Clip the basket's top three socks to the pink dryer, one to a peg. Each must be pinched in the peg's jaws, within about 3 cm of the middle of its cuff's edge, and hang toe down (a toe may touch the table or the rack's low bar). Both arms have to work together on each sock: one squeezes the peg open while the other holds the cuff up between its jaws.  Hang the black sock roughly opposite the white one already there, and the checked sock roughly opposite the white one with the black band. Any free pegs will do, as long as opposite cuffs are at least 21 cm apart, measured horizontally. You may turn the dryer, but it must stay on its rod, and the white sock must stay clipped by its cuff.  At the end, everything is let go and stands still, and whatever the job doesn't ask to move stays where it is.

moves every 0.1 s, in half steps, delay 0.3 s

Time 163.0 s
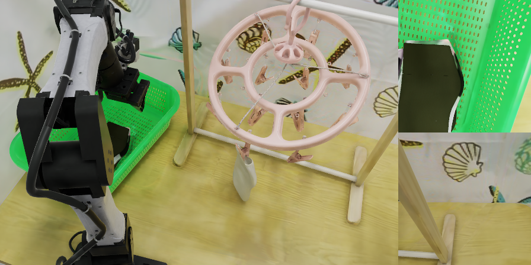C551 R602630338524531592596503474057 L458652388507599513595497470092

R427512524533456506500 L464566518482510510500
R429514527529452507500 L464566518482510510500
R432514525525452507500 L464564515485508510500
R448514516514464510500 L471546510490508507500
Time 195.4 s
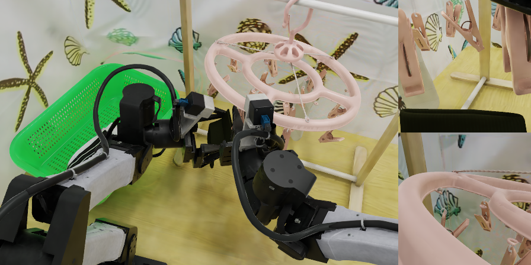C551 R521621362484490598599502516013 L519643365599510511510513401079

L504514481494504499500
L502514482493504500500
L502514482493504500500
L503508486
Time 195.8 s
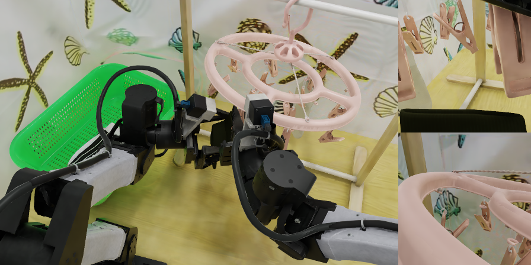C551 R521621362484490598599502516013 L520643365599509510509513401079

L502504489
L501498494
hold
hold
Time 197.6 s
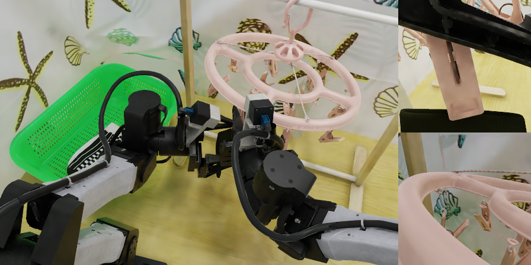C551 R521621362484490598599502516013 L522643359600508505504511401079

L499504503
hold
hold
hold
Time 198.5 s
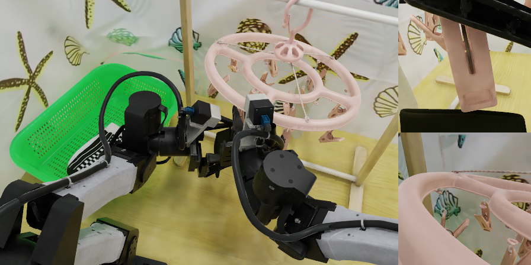C551 R521621362484490598599502516013 L522644360599510508507509401079

L495470503506502498500
L496466505509502496500
L499456506514502495500
L501454504512502496500
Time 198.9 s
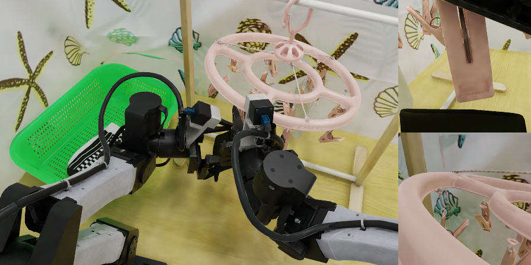C551 R521621362484490598599502516013 L521646359599512507507504400079

L501454504512502496500
L502454506514502495500
L503456505512500496500
L503458505511500495500
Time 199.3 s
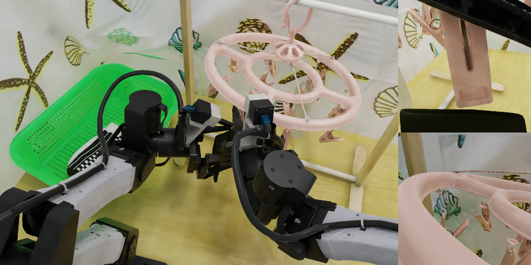C551 R521621362484490598599502516013 L521643359599512507507505400079

L502462506511500495500
L502466506509500496500
L502468506511500498500
L502468506511500498500
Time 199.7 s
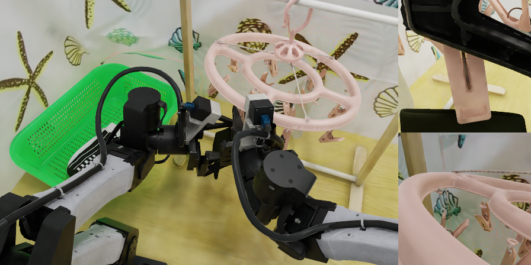C551 R521621362484490598599502516013 L521642359599511508507506400079

L502468506511500498500
L501476504508500497500
L501488502
L501496502
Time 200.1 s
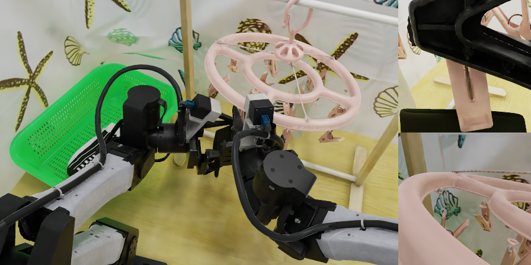C551 R521621362484490598599502516013 L521639360599510508507508401079

L501496502
hold
hold
hold
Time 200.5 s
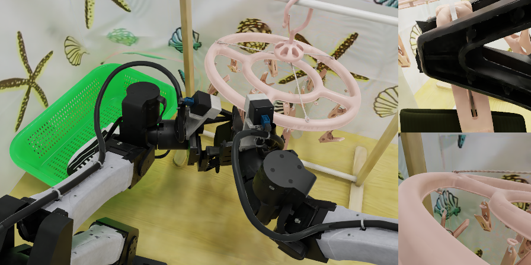C551 R521621362484490598599502516013 L521638360599510508507509401079

hold
hold
hold
hold
R500500500500500500529
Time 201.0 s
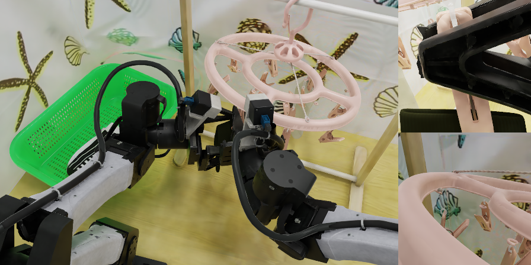C551 R521621362484490598599502516013 L522637360599510508507510401079

R500500500500500500529
R500500500500500500515
hold
hold
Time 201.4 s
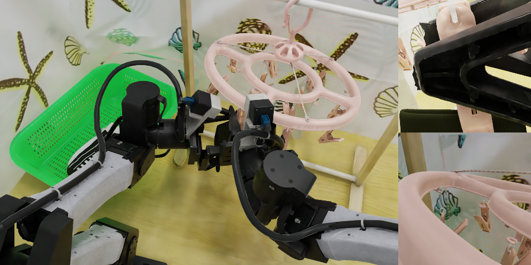C551 R521621362484490598599502516041 L522637360599510508507510401079

hold
R504502471 L500500500500500500514
R508506441 L500500500500500500510
R512506440 L500500500500500500505
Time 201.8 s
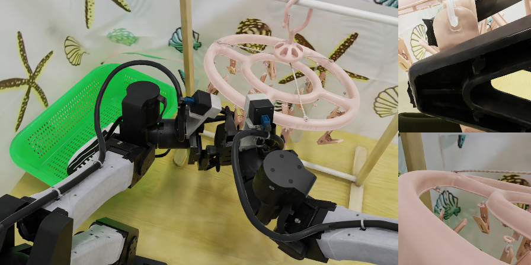C551 R521621362484490598599502516041 L522637360599510508507510401079

R521520432497498495500 L478498500493488505500
R524530425496494491500 L458494500487474509500
R521528442496496491500 L463488499495476506500
R524526447496484491500 L458482510499470506500
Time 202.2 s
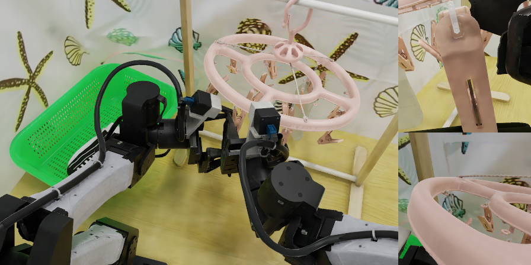C551 R522619354483489598598505518041 L521638359599511508507507400089

R524534442494468485500 L449492514490464510500
R529528429495454489500 L436500517485456513500
R522518426496444498500 L433496519491454511500
R530522441493456500500 L440498522495458511500
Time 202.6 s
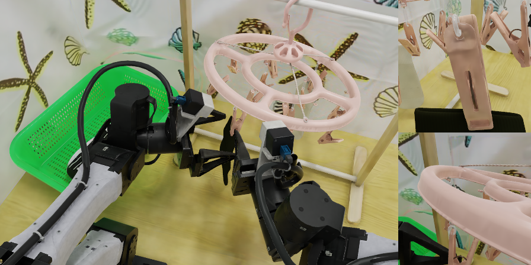C551 R528622344474494596597498526041 L513637358595519524525497403089

R540530456490468500500 L445506523495462511500
R552528466487480499500 L449510521492466510500
R563516478483494500500 L446510520492464510500
R566502486476504500500 L442510521491462511500
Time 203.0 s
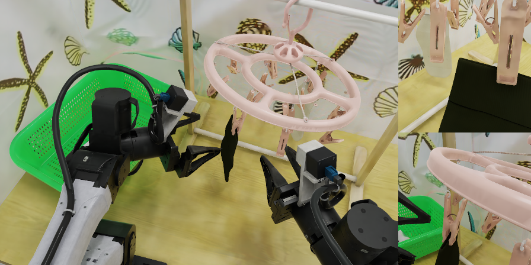C551 R538625335458500591591496542041 L504637360587526542545492411089

R549494490481504504500 L453508516494470509500
R549496498487514509500 L449510518492468510500
R556506503490522507500 L442514518488466511500
R544506501493520505500 L453510516494472509500
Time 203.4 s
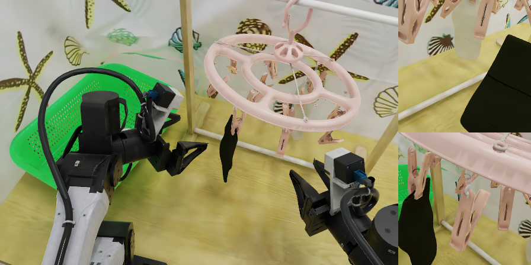C551 R550627335465513593593496536041 L496639362577534554561487422089

R542504519499524506500 L449510518492470510500
R547506540503532505500 L442518518485466510500
R535512537502524503500 L451514517488472508500
R514538549497518495500 L453516520485476510500
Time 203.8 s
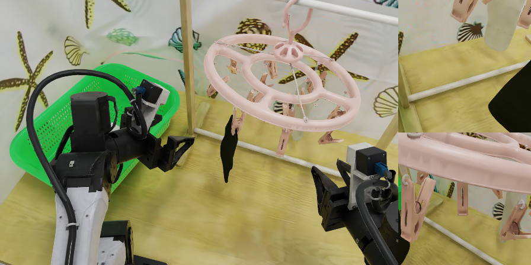C551 R558628336477516596597498524041 L489641364567539562572485432089

R508546565495520493500 L450522520478476510500
R510550561494522492500 L455520519481478511500
R505554550490512490509 L450522522477476513500
R504544538492506491509 L445524523470476516500
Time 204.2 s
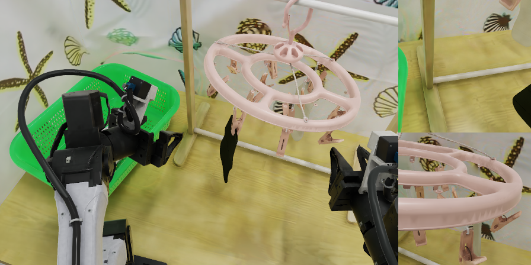C551 R565624346497507600600504503041 L481643368555549568582482446089

R502538538492502491505 L436528530464474518500
R493542539490496492500 L432530532462474522500
R488544540489492491500 L429532532462478522500
R488544540490492492500 L429530532461480524500
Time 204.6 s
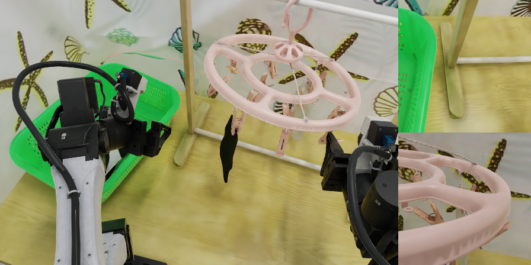C551 R568626352504506600600504495049 L475645371545562564588479458089

R487540526490492492462 L429530532461482524500
R486540512490492492462 L431530530459484526500
R489534502491492494481 L430532529458488527500
R493530500494494495500 L429528527460490527500
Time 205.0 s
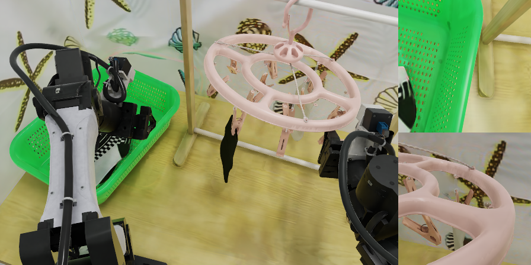C551 R567627358504508600600502496022 L465650378531582548594480474089

R493530500494496495500 L435532525460494527500
R493530500494496495500 L440536522458498527500
R471524486497498495500 L450554522459502526500
R447514473501502497500 L458568524462508526500
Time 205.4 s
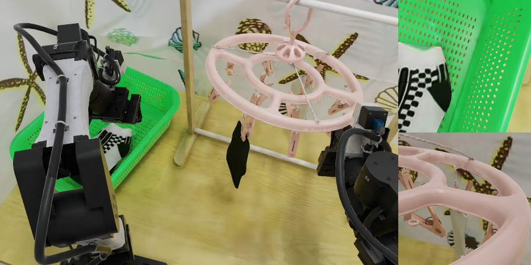C551 R567629358503509600600501497013 L456655384518594528597486482089

R454506471504508499500 L473562514469508522500
R473498475507520500500 L485564510472512519500
R481500479506526501500 L494568512475514517500
R471506479503524501500 L497578514474518518500
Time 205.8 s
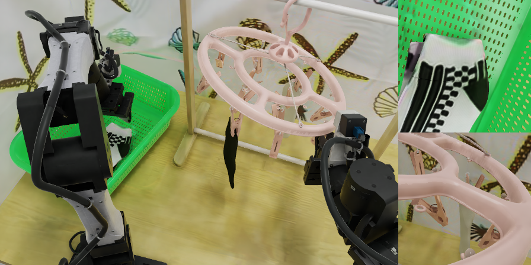C551 R556631355496509600600499504013 L450665389508599509598493482089

R463508485506526501500 L496556508482512512500
R455506487508528502500 L493528500490508510500
R472512490503526498500 L492504498498504504500
R470514499501526494500 L494502499
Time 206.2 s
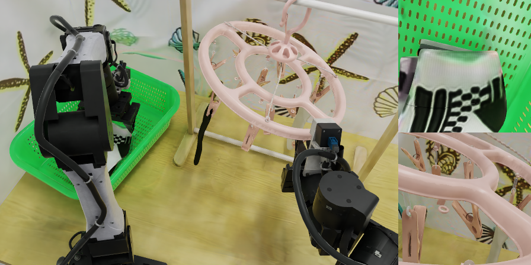C551 R545629352499504600600501501013 L451675391502600497597497476089

R460500506506524498500 L496502498
R462496504505518497500 L496502498
R456490513504516495500 L496502498
R450480522507516500500 L496502498
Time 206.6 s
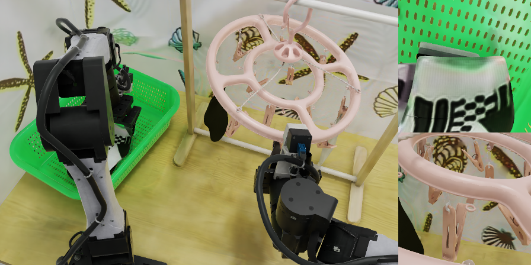C551 R538632353507502600600501493013 L450675391501600497597498476089

R453478520507512500500
R450488527504512495500
R447486536507512495500
R452486533505510497500
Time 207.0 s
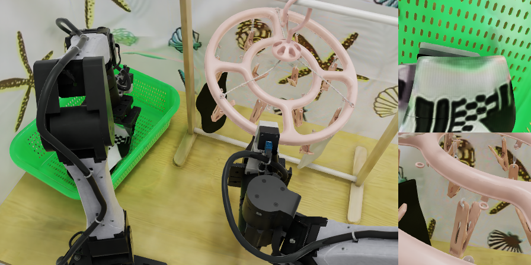C551 R529633357514498599599499486013 L450675391501600497597498474089

R459492543502510492500
R461490556504510495500
R471488546503510498500
R473492543504506495500
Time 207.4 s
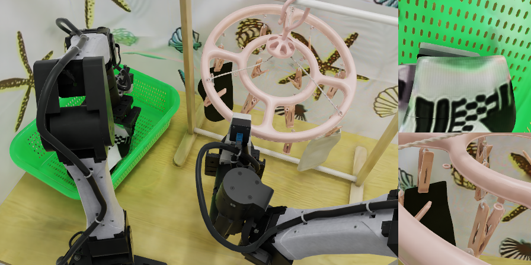C551 R521633363518495598598499482013 L450675391501600496597498474089

R473488543506504498500
R479488536503502498523
R483490521502500496523
R488486511503498501512
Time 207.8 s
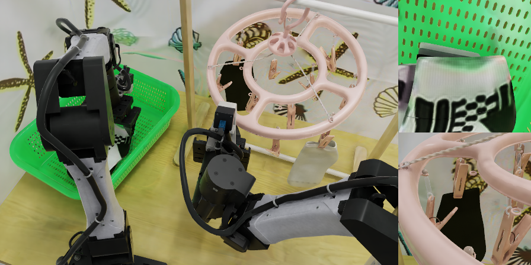C551 R518633370523493597597500477013 L450675391501600496597498474089

R488486508
R490488507
R492490506
R487498477497494502500
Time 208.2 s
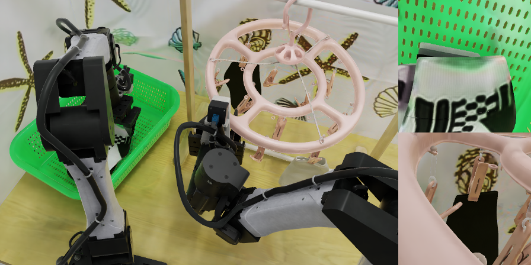C551 R516633371522493597597497477035 L450675391501600496597498474089

R482506449492488503500
R482506425491484508500
R490498408494482516500
R500500415497476517500
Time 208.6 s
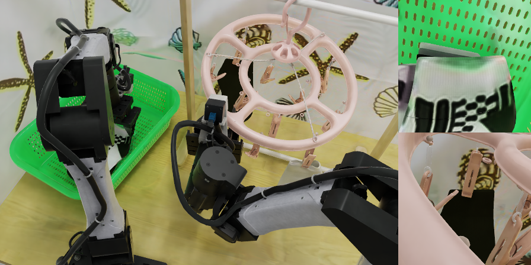C551 R513634369518496598598491482035 L450675391501600496597498474089

R507506425499468516500
R507508432501462512500
R496508435501454509500
R491510434500450507500
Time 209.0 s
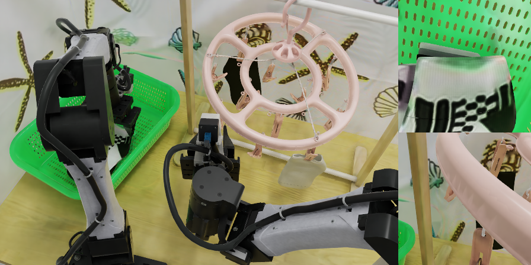C551 R512634357504499600600495496035 L450675391501600496597498474089

R488510433501448504500
R508512431502468506500
R527518430502490506500
R552522438502488503500
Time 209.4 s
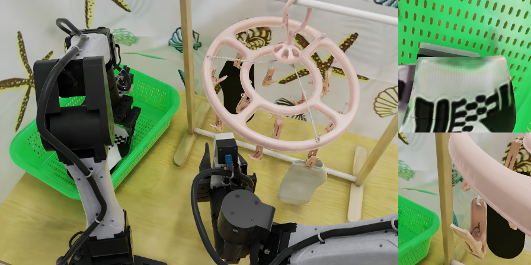C551 R512634348481497598598497519035 L450675391501600496597498474089

R571524451502484499500
R563514468502486499500
R545512477501492502500
R534520482
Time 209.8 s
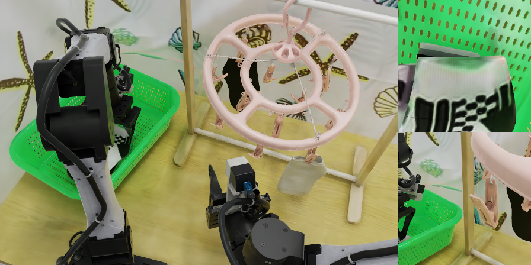C551 R518636340473496596596498527035 L450675391501600496597498474089

R535526483501498494500
R534520486
R528520488499502496500
R525522490
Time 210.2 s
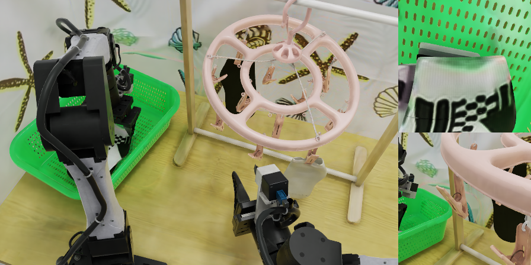C551 R525636338471494596596500529035 L450675391501600496597498474089

R525520490
R526524492499504496500
R526522492
R524524493
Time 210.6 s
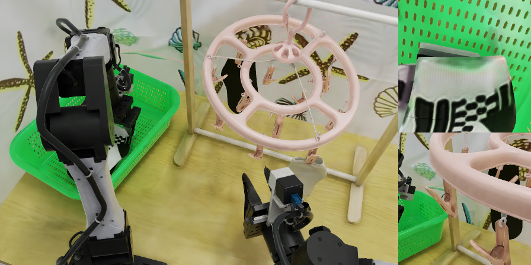C551 R528636337471493595596501529035 L450675391501600496597498474089

R519520492
R513522494
R509522496
R509522496
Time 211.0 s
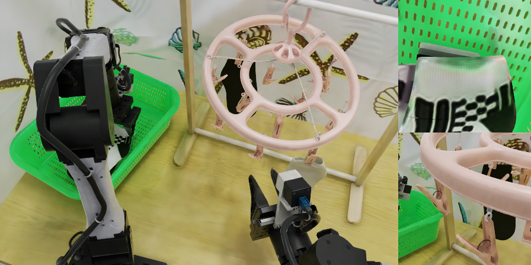C551 R531636336472492596596501528035 L450675391501600496597498474089

R509522496
R509520496
R507516495
R503508498
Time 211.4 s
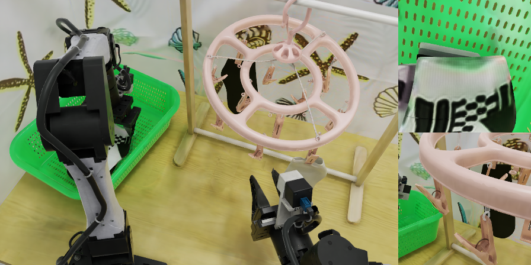C551 R531637336472493596596500528035 L450675391501600496597498474089

R502504499
hold
hold
hold
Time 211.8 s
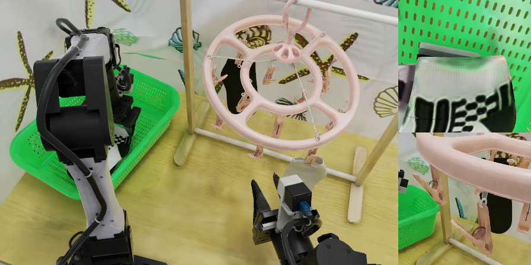C551 R532638335473494596596499527035 L450675391501600496597498474089

R501498509502484503521 L499514516499500503500
R502494518505468504521 L496526529501500504500
R499488523506452508510 L494534531
R481478515506438515500 L494528526503500505500
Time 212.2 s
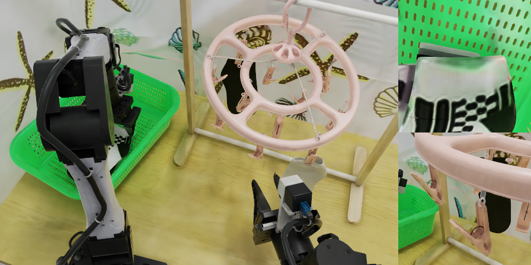C551 R534640337472495596596496528051 L450677392501600495597498474089

R464482508506426513500 L497524517505500504500
R454484500505418511500 L498530508
R447492493505414507500 L502526499
R442494489502414503500 L502520492
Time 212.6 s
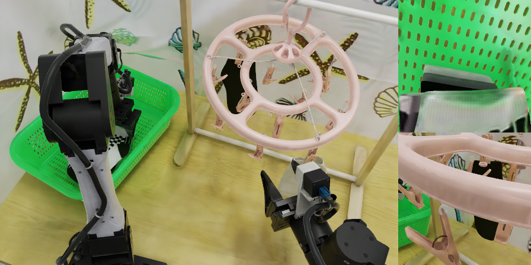C551 R540637344459489591591498541056 L449682396499600498597500474089

R433512491494428499500 L503510493
R433518488491446497500 L501508494
R449508494492466498500 L501508494
R467494501496482501500 L501508494
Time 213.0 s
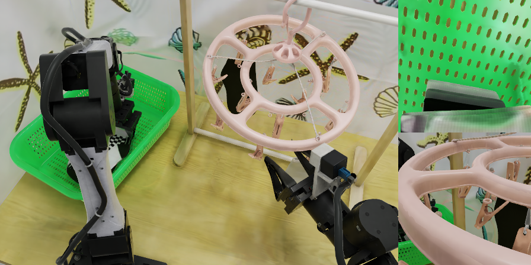C551 R535635348436485575576498565056 L449684396499600497597500474089

R473484507499488503500 L501506494
R477474509502492506500 L502504496
R479470512503494505500 L502504496
R480466514503496505500 L502504496
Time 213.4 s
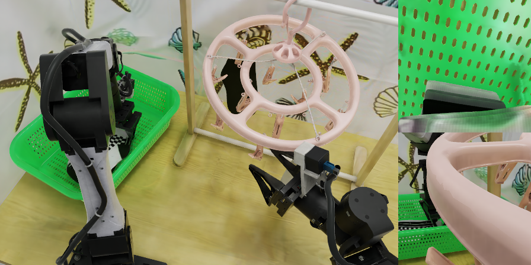C551 R531639348429489570570499571056 L449684396499600497597500474089

R486464515503498505500 L502504496
R492464513514502495500 L502502496498500501484
R497464509525504487500 L502502496497500499484
R497466509524504489500 L502502496499500498492
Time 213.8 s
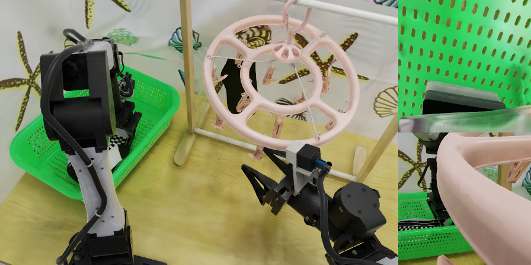C551 R527639349427490567568499574056 L449684396498600497597501474085

R498468508519502492500 L504502495
R498468508513502498500 L504502495
R498468508510502500500 L505502497
R498468508508500502500 L502502496
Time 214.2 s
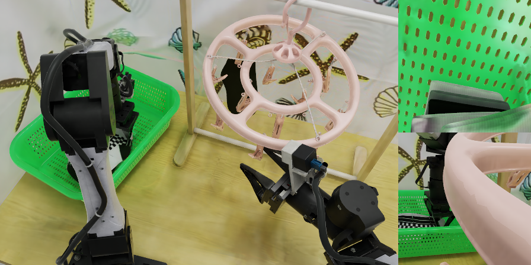C551 R527639349427490568568491573056 L448684396497600498597502474074

R498468508507500503500 L502502496
R499476506
R499488503
R499494503
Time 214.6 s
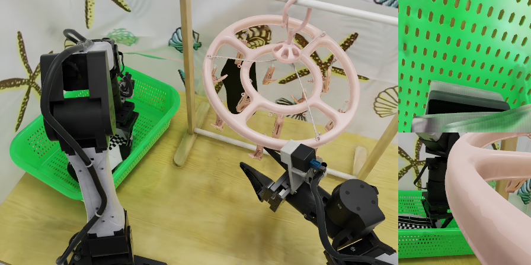C551 R527636349427488567568488572056 L448684396497600497597502474074

R501496502
hold
hold
hold
